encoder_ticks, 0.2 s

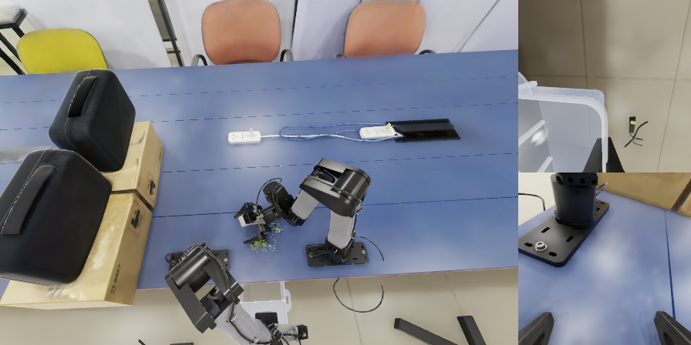R joints 49 102 19 44 -49 -42, 103 86 21, -23 89 -40, 93 32 16, 92. L joints -139 113 56 -35 -12 -48, -194 8 -59, 18 -13 -97, -98 1 -18, 2. Camera -182 19 835, 54 0 -84, -5 -100 -3
2601,3206,2263,2553,1485,1567,92,468,3330,2680,1648,1914,1497,2

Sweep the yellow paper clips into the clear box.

2683,3183,2233,2530,1518,1556,92,468,3330,2680,1648,1914,1497,0
